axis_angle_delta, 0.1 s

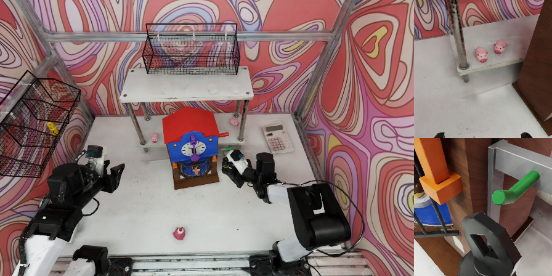R 341 -142 104, 55 75 -38, 80 -60 -1, 28. L 264 248 256, 88 -24 -42, -26 -97 0, 50. Camera -123 -58 873, 63 -1 -78, -2 -100 -1

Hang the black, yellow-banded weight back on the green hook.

right position: 0.1 0.5 1.2; rotation: 0.33 -0.69 0.64 3.0; gripper: 0.0
left position: 0.0 0.0 0.0; gripper: 5.0
